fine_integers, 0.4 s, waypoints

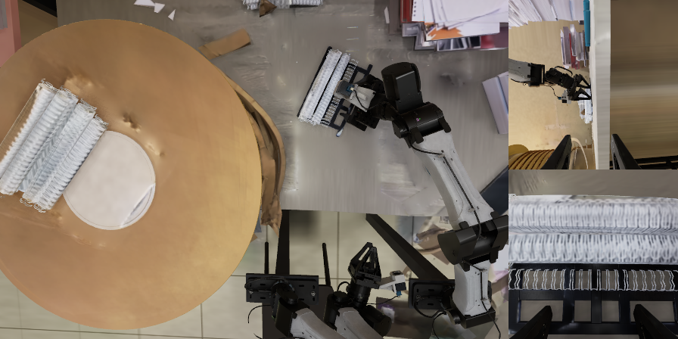R 533 45 14, 22 51 -83, 91 -40 -1, 80. L 129 -15 12, 97 -24 -5, -5 3 -100, 39. Camera 451 210 917, -11 10 -99, -1 -99 -10
53310,4534,1416,-22901,-14848,-6857,8012,12904,-1538,1187,-10991,14415,-13444,3874

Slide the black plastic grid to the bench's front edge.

53468,4701,1429,-22814,-14841,-7013,7980,12904,-1539,1191,-11001,14410,-13454,3740
